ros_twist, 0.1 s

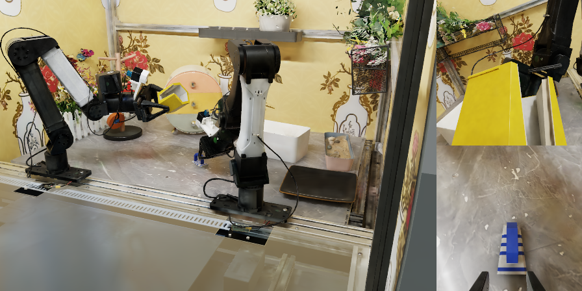R 241 -79 48, 35 65 -67, 88 -48 -2, 34. L 182 17 225, 18 -98 7, -93 -19 -33, 68. Camera -887 -568 528, 87 34 -34, 37 -93 0

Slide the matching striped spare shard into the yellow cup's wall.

right_twist: {linear: {x: 0.009, y: 0.020, z: -0.030}, angular: {x: 0.00, y: 0.00, z: 0.00}}
right_gripper: {position: 0.034}
left_twist: {linear: {x: 0.000, y: 0.000, z: 0.000}, angular: {x: 0.00, y: 0.00, z: 0.00}}
left_gripper: {position: 0.057}
